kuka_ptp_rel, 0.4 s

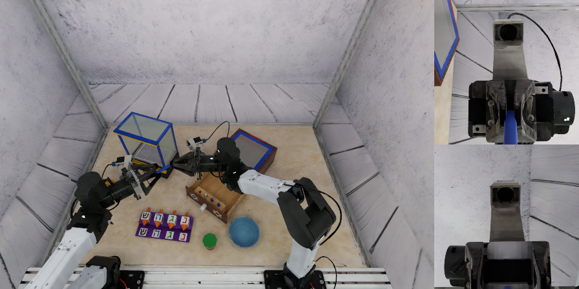R joints 38 102 64 38 -53 92, 292 97 275, -3 100 1, -3 1 -100, 8. L joints -5 46 28 17 48 -88, 262 151 275, 59 -81 -3, 2 -2 100, 49. Camera -141 -46 879, 65 0 -76, 0 -100 0

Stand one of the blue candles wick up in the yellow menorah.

R: GRIP(2.9)
L: PTP_REL {A1 0.04, A2 -0.10, A3 -0.06, A4 -0.12, A5 0.03, A6 0.03}
L: GRIP(9.4)
